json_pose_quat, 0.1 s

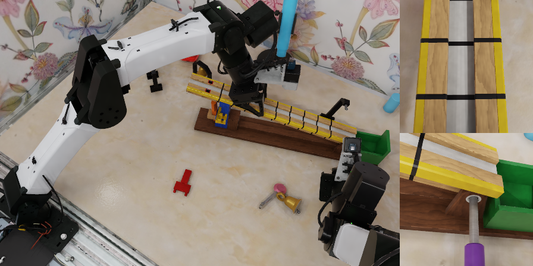R 448 -231 53, 85 14 -51, 29 -92 24, 13. L 468 2 117, 14 -47 -87, -95 -31 2, 50. Camera -7 -140 714, 46 30 -83, 54 -84 -1
{"right": {"position": [0.448, -0.231, 0.053], "rotation": [0.031, 0.847, 0.192, 0.494], "gripper": 0.013}, "left": {"position": [0.468, 0.002, 0.117], "rotation": [0.156, 0.786, -0.564, 0.200], "gripper": 0.050}}

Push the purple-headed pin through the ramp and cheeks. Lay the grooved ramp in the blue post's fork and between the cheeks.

{"right": {"position": [0.458, -0.227, 0.053], "rotation": [0.033, 0.847, 0.194, 0.494], "gripper": 0.000}, "left": {"gripper": 0.009}}
